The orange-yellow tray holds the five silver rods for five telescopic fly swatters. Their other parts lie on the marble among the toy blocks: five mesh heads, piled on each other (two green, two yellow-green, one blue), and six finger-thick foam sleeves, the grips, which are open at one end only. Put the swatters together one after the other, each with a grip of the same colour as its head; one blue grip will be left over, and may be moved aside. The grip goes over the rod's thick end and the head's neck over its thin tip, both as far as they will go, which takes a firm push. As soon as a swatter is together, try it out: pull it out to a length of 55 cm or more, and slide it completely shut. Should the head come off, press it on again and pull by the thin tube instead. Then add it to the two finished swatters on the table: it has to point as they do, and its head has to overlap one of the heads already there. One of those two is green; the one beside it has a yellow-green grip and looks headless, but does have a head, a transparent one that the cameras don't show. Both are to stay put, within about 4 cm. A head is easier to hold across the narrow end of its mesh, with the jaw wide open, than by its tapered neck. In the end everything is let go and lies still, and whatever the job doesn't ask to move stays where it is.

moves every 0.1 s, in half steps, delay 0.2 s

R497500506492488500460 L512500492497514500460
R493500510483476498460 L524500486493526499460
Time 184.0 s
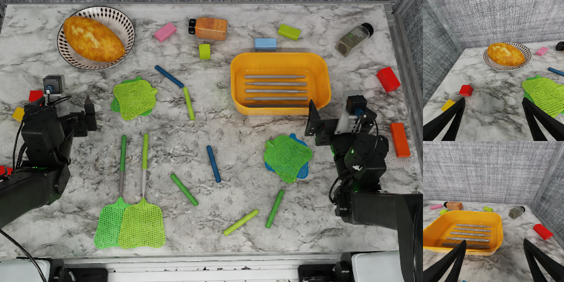C569 R570680345495518598600496506092 L418685346488541590599513507093

R484496523461446492460 L555498467484560499460
R473494532444420487463 L579496450477588498480
R460508531427396473473 L606498432470618503489
R444540511410378465491 L629504423465636506500
R436570492399368450500 L641504415464648510500
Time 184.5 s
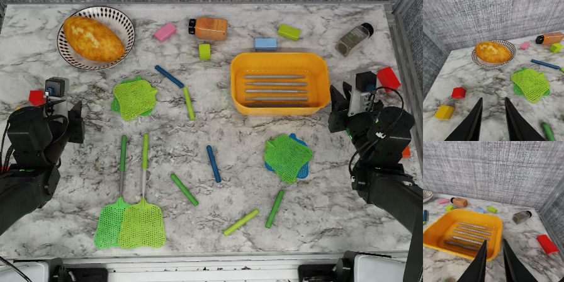C569 R573671355474532591595490530017 L424684341516549586596512475035

R440574485394360437500 L643504401464654513500
R444564487405354426500 L639514386464654518500
R447554486413346414500 L632520372464652521500
R443582488425352416500 L632516361468652525500
R443616482432362418500 L619508360474650528500
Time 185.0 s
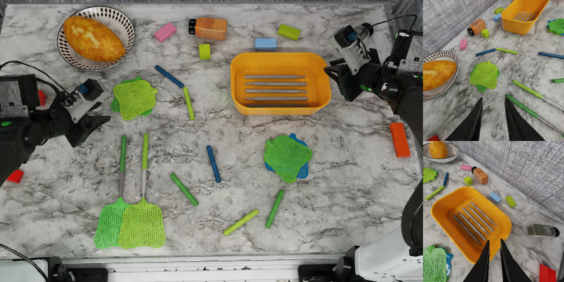C569 R568676367453571553564486575016 L446683334563569536539511409035

R456628465439386433500 L609512359481642529500
R474624443447416451500 L598518362486634530500
R500580418456452470500 L588538364488618530500
R515524434473476485500 L582548377493602529500
R517496458484488494500 L554544403495574523500
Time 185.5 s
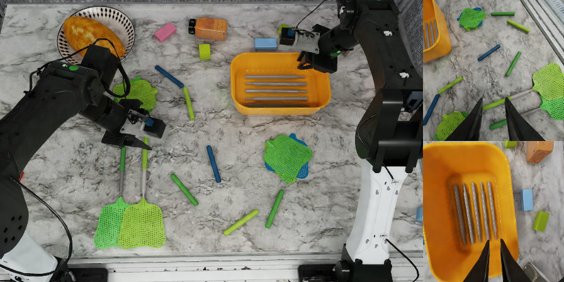C569 R557696372466594507506494600016 L473686316552582476450506413035

R512492470487494496500 L534532434498552517500
R508492474489496498500 L509514464496528510500
R505496474487498499500 L495504482493514507500
R503500476489498500500 L491500483492506506500
R502504480490500502500 L491498481489504506500
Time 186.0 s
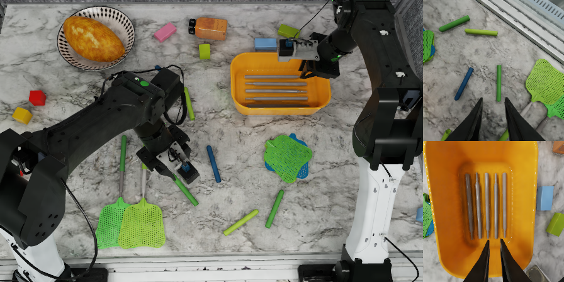C569 R559695370469595504501497600016 L484693305534587463423503436035

R502506486492500500500 L489498479489502506500
R500506492 L491496481489502506500
R497504497 L491498483490502505500
R497506500 L494498486492502503500
R497504503 L495498490
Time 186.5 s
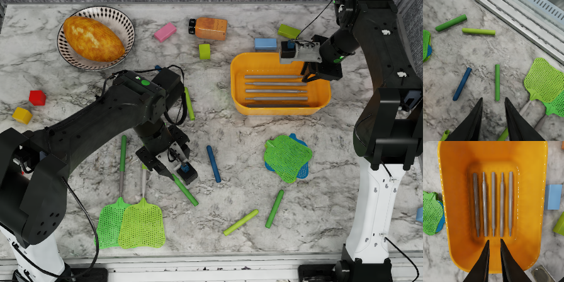C569 R560694367469595499500501600016 L483693304531587461422500437035

R497502503 L498498496
hold
hold
hold
hold
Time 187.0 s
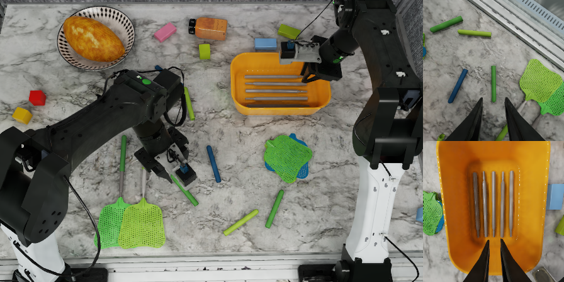C569 R560695367469595499500501600016 L482692303530586459422497438035

R492512500 L508510494
R487522499 L514520488
R476548499501504501500 L522544477
R465566497 L531566463499496499500
R459562503504504501500 L534572463
R461546513510504501500 L539568473501494496500
R474532519513506501500 L532556489505492494500
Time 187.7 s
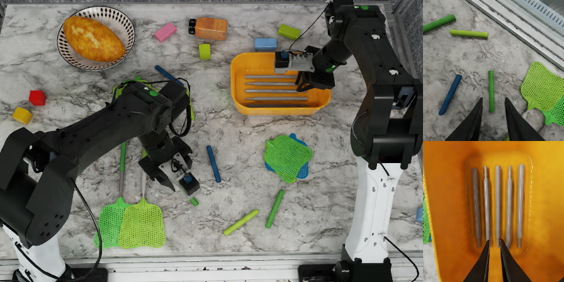C569 R556706364469595495501506600016 L484700297528586457421495439035

R484528515510506501500 L527546495505492494500
R489522512507504501500 L520534499504492496500
R490516507 L516528501501494496500
R490512507 L511520500
R492510500 L508514497
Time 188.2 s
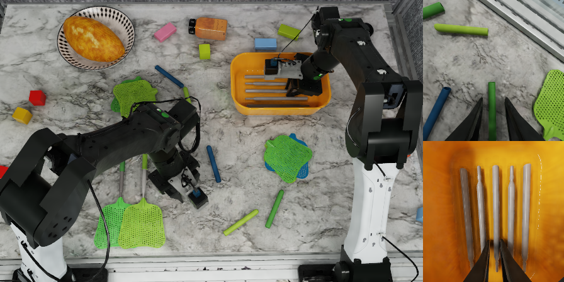C569 R553711367469595499502501600016 L488708296529586459422497438035

R493510499 L505508494
R493510496 L505506494
R493510496 L504506493
R493510496 L504506493
R493510496 L504506493
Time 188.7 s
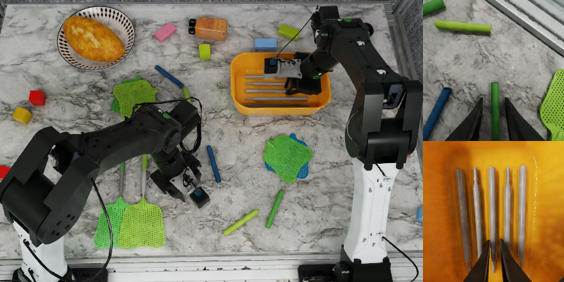C569 R553711367468595500502500600016 L488709296530586459422498437035

R496510496 L501504496
R494510495 L500504497
R494510495 L499504499
R496510496 L497504500
R494510497 L494504500
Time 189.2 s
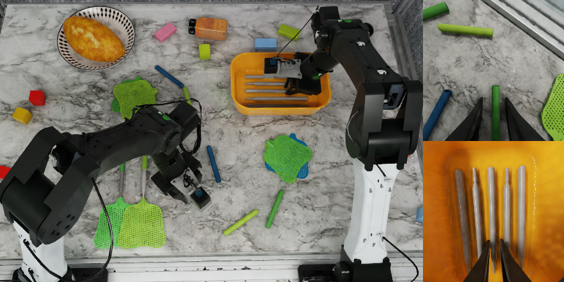C569 R553711367468595501503500600016 L489709295533585458423498436035

R496510496 L494504500
R494510495 L494504500
R494510495 L494504500
R496510496 L494504500
R496510496 L494504500
R496510496499500499484 L494502500503500503474
R496510496499500499484 L494502500501500501474
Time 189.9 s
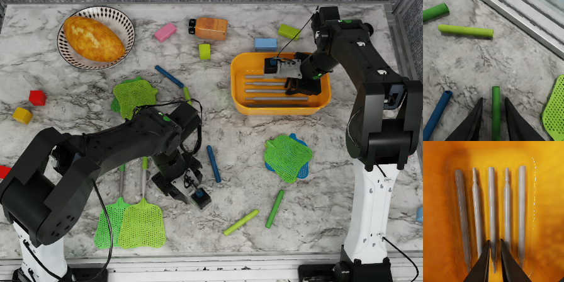C569 R553711367468595501503500600016 L490709295533585459423499436035

R496510496499500499492 L494502500500500503487
R498510496499500499492 L494502500
R498510496499500499492 L494502500
R498510496 L494502500
R498510496 L494502500
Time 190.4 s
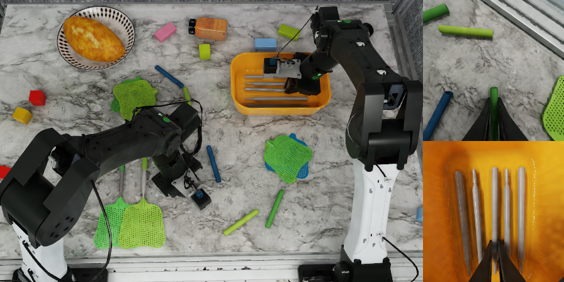C569 R553711367468595501503500600009 L490709295533585459423500436012

R498510496 L494502500
R498494496 L496480502504494498500
R498476496 L496460502508488491500
R498430496 L495420509522472479500
R498386496 L504378523535458462500
R488350489500498500492 L512362560557444441500
R482340475500496500492 L512370590571434432500
R454368432497492500492 L503398609581430436500
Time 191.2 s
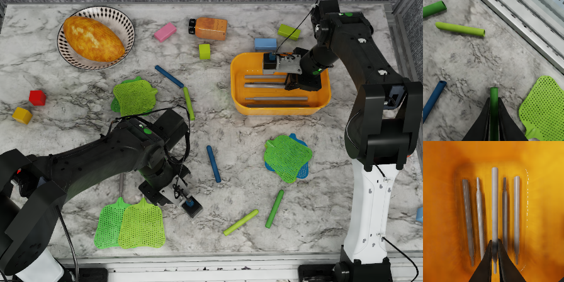C569 R551701369468595502502499600009 L483699293541589478434512426012

R428386404500486500492 L499408622588428440500
R406406380503482500492 L499400636600428445500
R394420382510480501492 L496384646609428451500
R396436398514482502492 L496370646615430459500
R398446413516486504492 L495358640618432467500
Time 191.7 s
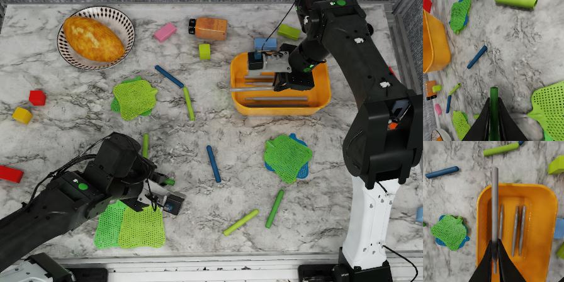C569 R535686350469595494490503599009 L473696305551576540475558422012

R409452443516492504492 L515358623604444471500
R419456461516498504492 L531362608588454473500
R446462485513502504492 L545372580565472471500
R467466497510506504492 L552380559550486470500
R488464508510508504492 L548382545540496469500
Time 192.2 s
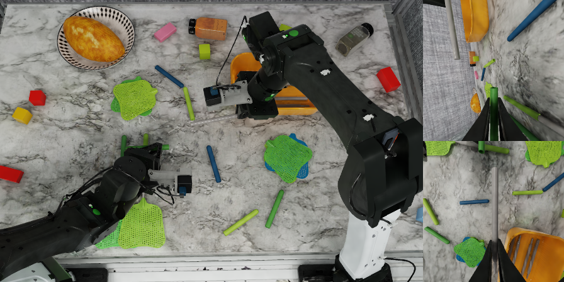C569 R515683335469595493479500598009 L472692321530549582491587451012

R499464510510508504492 L542396534533502470500
R503464511510506504492 L536414523526504475500
R505464510510504504492 L537424518522508477500
R505464510510502504492 L539426517522510477500
R506466508510502504492 L539426517520510475500
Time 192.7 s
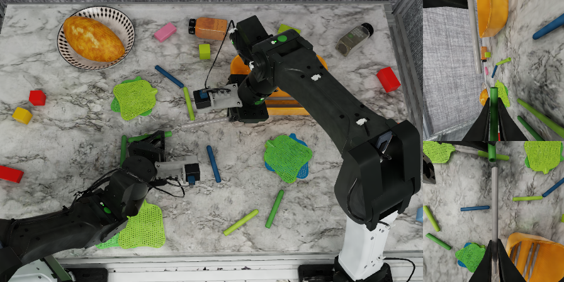C569 R513683334469595494481500598009 L473686324526540588496591459012

R503466508510502504492 L536432514518510478500
R500472506507500504492 L527448509513508483500
R500484506 L517464505509506487500
R500494506 L510474501508504491500
R502500504 L504482501505502494500
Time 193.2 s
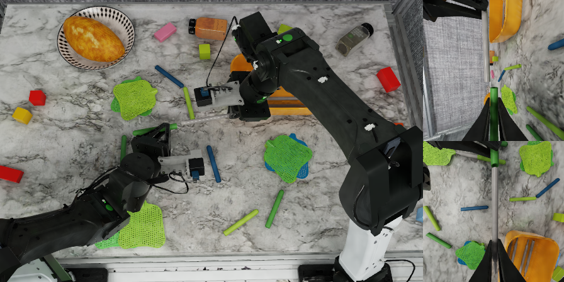C569 R513679335468595498481495598009 L477680326531532589502594465012

L500490500
hold
L497502500
R500504497 L497506500
R500504497 L496506499
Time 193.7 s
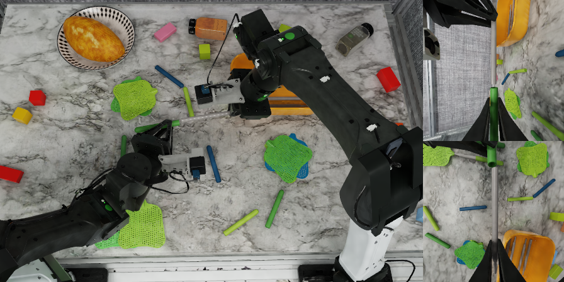C569 R513678336467594499482494598009 L478677326534529590505595468012

R500504497 L497506500
R499504499 L497506500
R499504499 L497506500
L497506500
R500504500 L497506500
R500504500 L497504500
R500504500 L499504499
R500504500 L499506499
R500504500 L499504499
R500504500 L499504499
R500504500 L499504499
R500504500
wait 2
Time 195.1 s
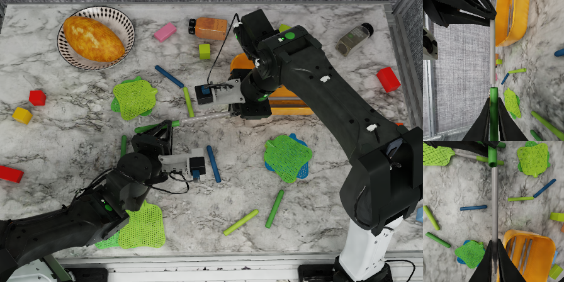C569 R513678335468595499481495598009 L478677326534529590504594467012

hold
hold
hold
hold
L500500497
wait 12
R497502497501502499492
R496502496
R490502493500500497492
R488502489500498497492
R485502489
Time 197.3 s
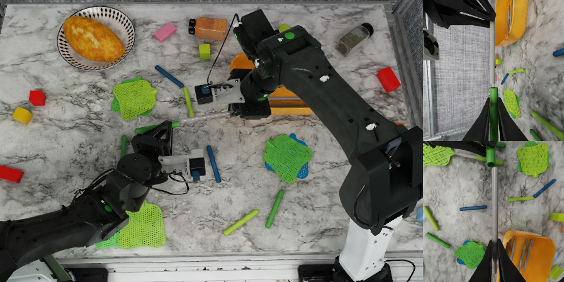C569 R513679336467594499481495598009 L478677326534529589504594467012

R484502491
R481502494
R481502496
R484500499
R487496499
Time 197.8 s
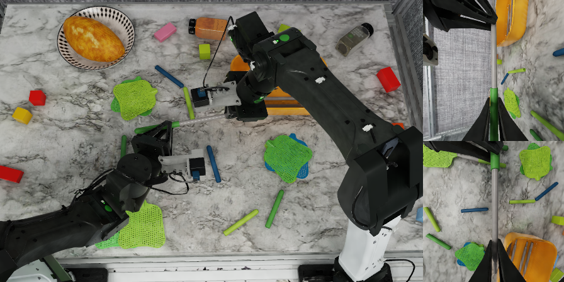C569 R511679334468595497480496598009 L478678326534530589504594467012

R492496500 L501496501
R493496502 L501494501
R493496502 L501496501
R493494502 L501496501
R496496502 L501496501
L501496501
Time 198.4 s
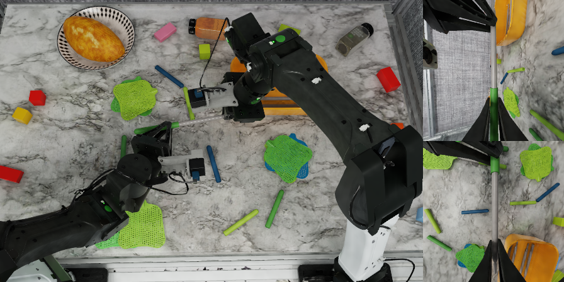C569 R509679334468595497480496598009 L478678326533530589504594467012

L501496501
L501496501
L501496501
L501496501
L501496501
R497502497499502504492 L504498498
R493506493498504511492 L507500498500504500500
R477504487495502514492 L513498495500506497500
R463500482495500514492 L521496492500510497500
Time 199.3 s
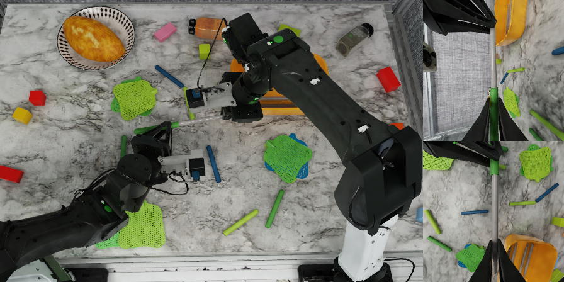C569 R509679334468595498481496598009 L477678326533530590504594467012

R458492483498498514492 L522490493501510496500
R454494482498498511492 L521492495501510496500
R458494486499498510492 L515494498501508496500
R461496489497500509492 L513496498500506497500
R461496492497500509492 L510496498
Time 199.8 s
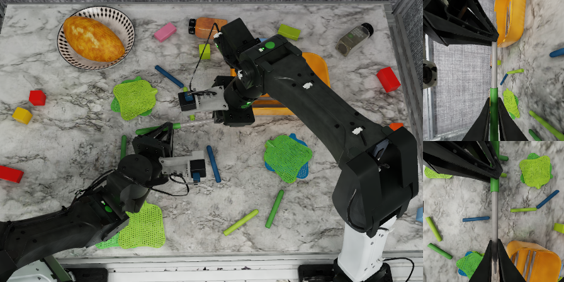C569 R503680332465593497481496598009 L479678325535530589503594467012

R457496490497498509492 L510496498
R460496490497496509492 L513496498
R461496489499496510492 L514496497500506497500
R463496490498494511492 L517494497500508497500
R464496491498494511492 L515494498500508497500
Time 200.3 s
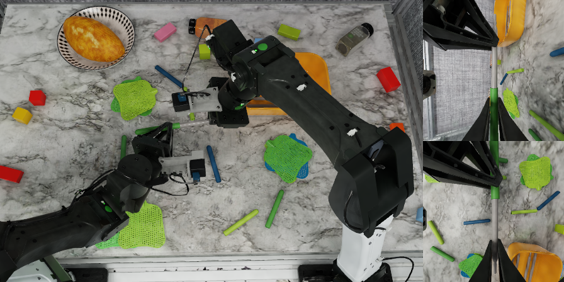C569 R502680331466594497483497599009 L478678325534530589503594466012

R464496491498494511492 L515494498501508496500
R464496491499494513492 L515494498503508497500
R464496491499494513492 L515494498503506497500
R464496491499494513492 L514494497501506499500
R467496491499494513492 L514494497501506499500
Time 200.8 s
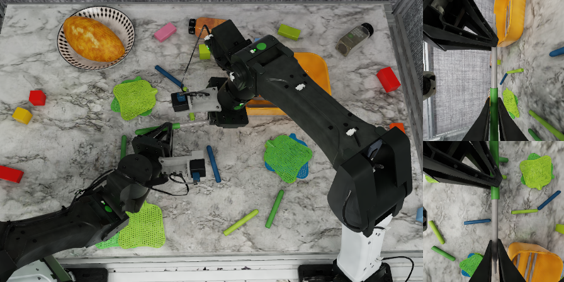C569 R502680331467594497484498599009 L478678325534531589503594466012

R466496493499494513492 L514494497503506497500
R466496493499494513492 L514494497503506497500
R466496493499494513492 L514494497501506499500
R467496491499494513492 L514492497503506497500
R467494491499494513492 L514492497503506497500
R467496491499494513492 L514492497503506497500
R469494493499494513492 L514492497503506497500
R469496493499494513492 L514492497503506497500
R469496493499494513492 L514492497503506497500
R471496493496488516492 L518494495501508496500
R474498492495484517492 L524494492500512497500
R457490482491480524492 L541490486500520494500
R442482471490478532492 L554484480501528490500
R429472459487476537492 L570476475501534487500
R417462451486476542492 L581470469501540484500
R401456439485472546492 L592464463502546483500
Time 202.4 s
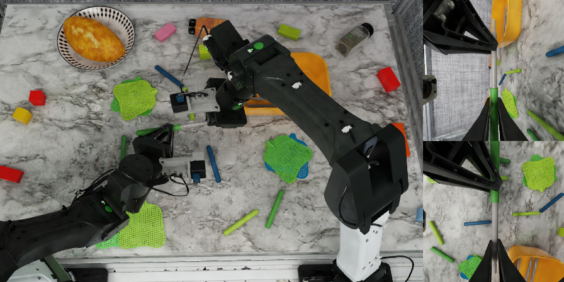C569 R501681331466594494481499598009 L479679325536532588502594465012

R388448432483470550492 L599460458502550480500
R386450438486472547492 L584464463502542483500
R379448439488474546492 L575462469504536484500
R363446433488474546492 L577460467504538484500
R357446433489474547492 L577460467505538483506
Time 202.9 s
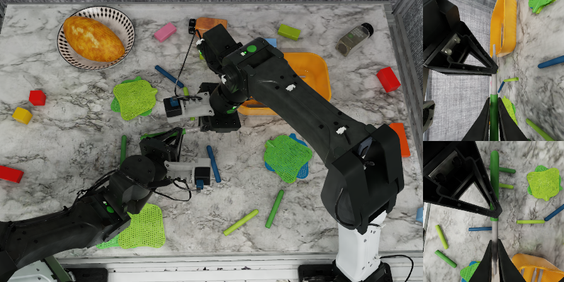C569 R495681326462592488477503597009 L484678322545532583501593463013

R356444435489476547492 L577454467506538481500
R500500500500500500492 L500500500500500500500
R500500500 L500500500
R494498497
R493498496 L504498498
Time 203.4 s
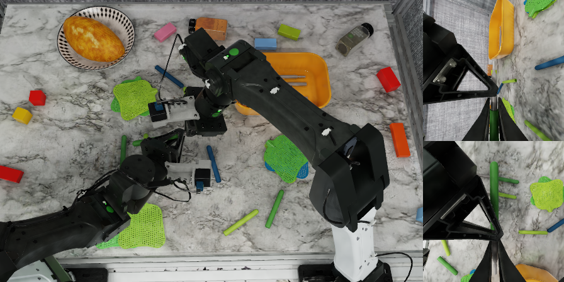C569 R490681324461591486475505597009 L485679322547533582501593462012

R484494488499496507492 L514494494500506497490
R472490480498492511492 L524490489501512496490
R459482470494490519492 L536484484501518493490
R446476461491486524492 L550478478501524490490
R433470449487484529492 L561472472501532487490
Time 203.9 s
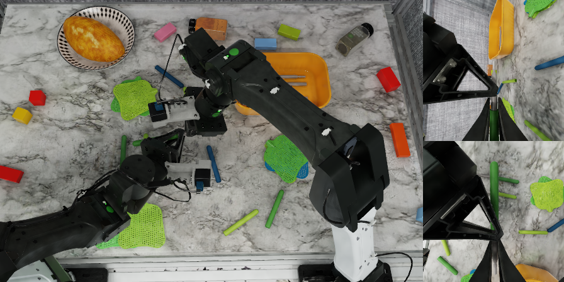C569 R490681324462591486475505597009 L485679322547533582501593462012

R418464438484480535492 L574466465502538486490
R419462441486480536492 L572466466502536486490
R419462441486480536492 L570466469504536487490
R417462442487478537492 L570464469504534487490
R417462442487478537492 L570464469504534487490
R417462442487478537492 L570464469504534487490
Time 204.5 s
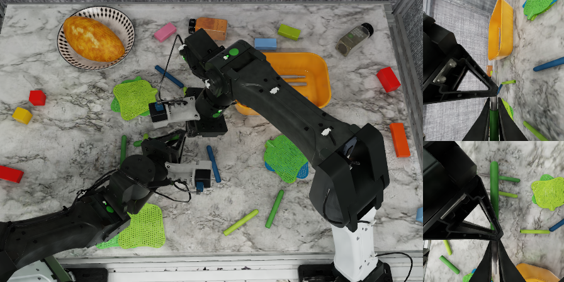C569 R490681324463592484476507597009 L485679322548534581501592461012

R417462442487478537492 L568464471504534487490
R416462444487478537492 L568464471504534487490
R416462444487478537492 L568464471504534487490
R416460444489478539492 L568464471505534488490
R416460444489478539492 L568464471505534488490
R416460444489478539492 L567462472505534488490
R416460444489478539492 L568462471505534488490
R416460444489478539492 L567462472505534488490
R500500500500500500492 L500500500500500500490
hold
R497498497
R496498496
R496498496499498501528
R496500496500498503528
R496500499500498503521
R500498497 L493500505
L493500505
L494500503
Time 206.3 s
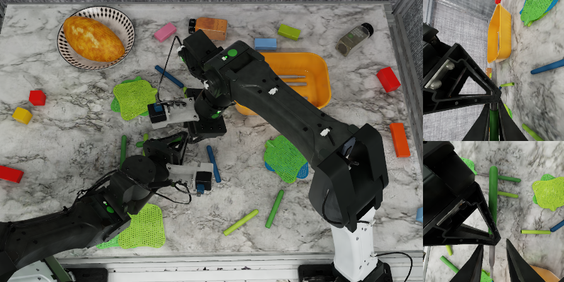C569 R490681323463592485476506597035 L486679321550534579501592460012

L493500505
L494500503
L494500503
L494500503
L494500503
L497500503
R503500497
R503500497
R503500497
R503500497
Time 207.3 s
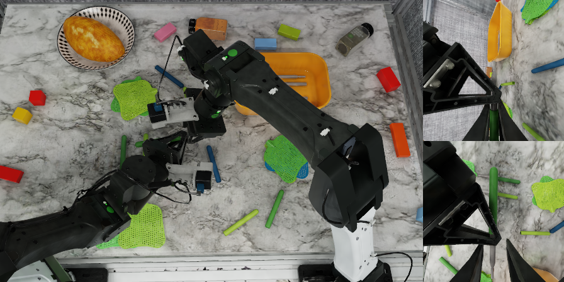C569 R489681323461591484476506597035 L486679321550534580501592460012

R503500497
R506500503501502496500 L495500509501496501490
R507498510505502494500 L491498519501494501490
R509498511505502494500 L487498526503492503490
R508500512505502494500 L483496530503490503490
R511498518510502493500 L480494533504490501490
R512498525512504490500 L479492535504488501490
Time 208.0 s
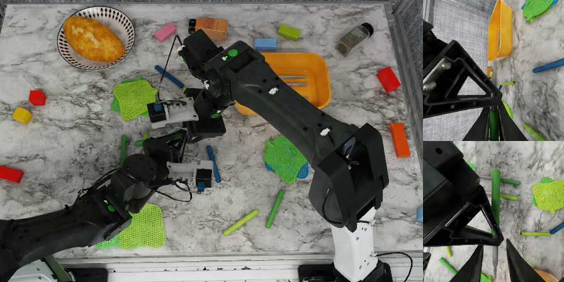C569 R489681323461591484476506597035 L486680323548534581501592461012

R518498530515504487500 L477492539506488503490
R522498532515504484500 L476490541507486501490
R522500526511504485500 L472492542507484501490
R522504518506504484500 L469494542506482503490
R525508517506504484500 L465498541504482504490
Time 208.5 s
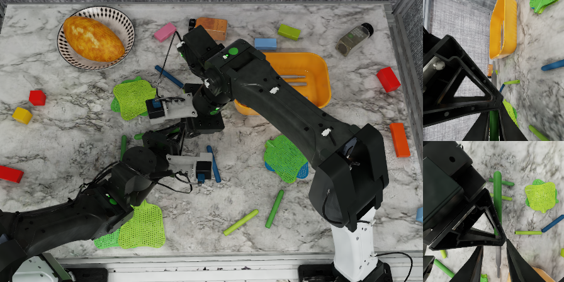C569 R488679327460591490476500597036 L485679327546532583502593463012

R526508519506504481500 L462500544503480506490
R527512512504502481500 L459500544502480504490
R527512506501502482500 L458502543502478504490
R530516497498502482500 L459504538502480504490
R531518496496502480500 L458506537503478506490
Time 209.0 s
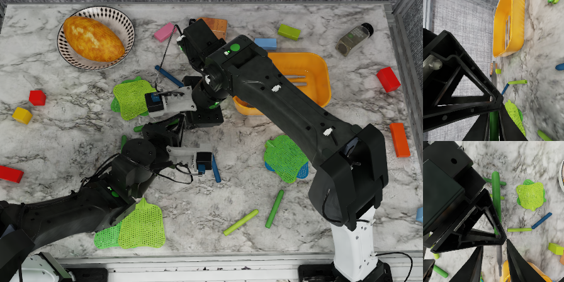C569 R488678331459591496478494597036 L484677331544530584503594465012

R532518497498502479500 L455506540503478506490
R535516497498502479500 L452504540503476506490
R535516494496502477500 L452504537502478507490
R535518492495502479500 L456502530500480506490
R535520492493502478500 L460500526502480504490
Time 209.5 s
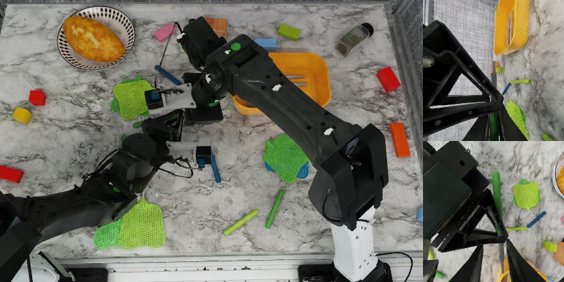C569 R487677333459591499478491597036 L483678334542530586503594466012

R536522490493502478500 L463502523502482504490
R536522490493502478500 L463502523502482504490
R535522492493502478500 L463502523502482504490
R535522492493502478500 L467500518502484504490
R530520500498504482500 L482502508500490503490
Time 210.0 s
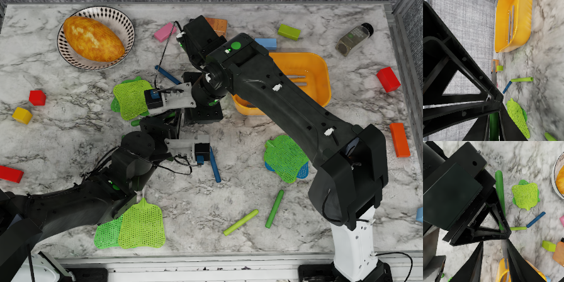C569 R488677332461592497477493597036 L480678336538529588504594467012

R522506512505504488500 L494512495
R519502509504504493500 L496512496
R516500506503502494500 L496512496
R512500505 L498508496
R507498501 L500506494
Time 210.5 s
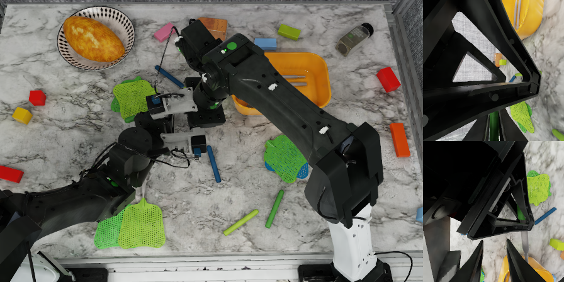C569 R491680331467594496477496597036 L478677338534529590504595468012

L501504496
L501504496
L501502496
L501502496
R497498503
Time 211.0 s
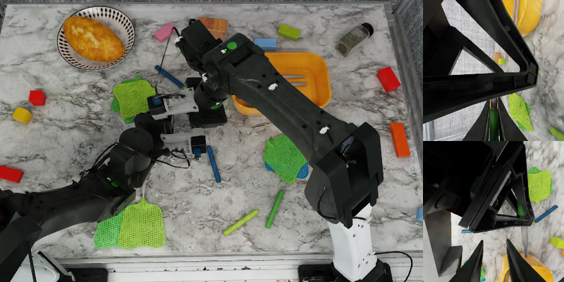C569 R492680331469595496477497597036 L478678338533530590504594467012

R496496502
R496496502
R494496503
R494496503
R492496503502502507500 L500498508500506500490
R492496503502502507500 L500498508
R492496503 L502498507
R494494500 L503498506
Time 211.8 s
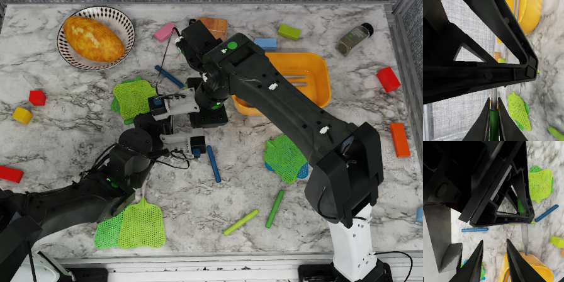C569 R492680331469595496477496597036 L478678338534530589505594467012

R496494499 L503498506
R496494499 L503498506
R499494499 L504498504
R499494499 L504498504
R499494499 L503496503
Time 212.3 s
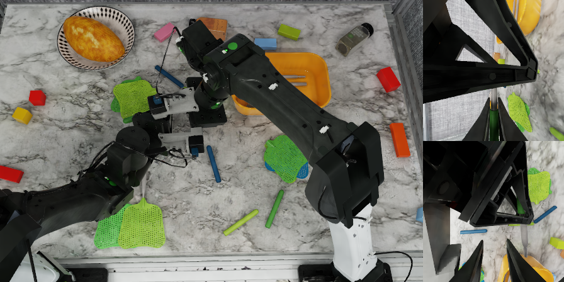C569 R491680331468595497478496597036 L478678338535530589504594466012

R497494500 L502496504
R497494500 L502496504
R497494500
hold
hold
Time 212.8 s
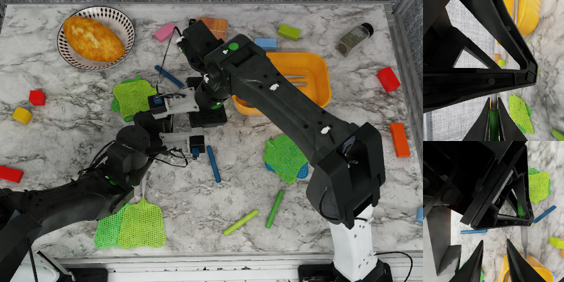C569 R491680331467594497478495597036 L478678338536530588503594467012

hold
R507486501500502500540
R517474502500502500540
R551474490496518496537 L492502503
R574484473493528490517 L489496506500492497490
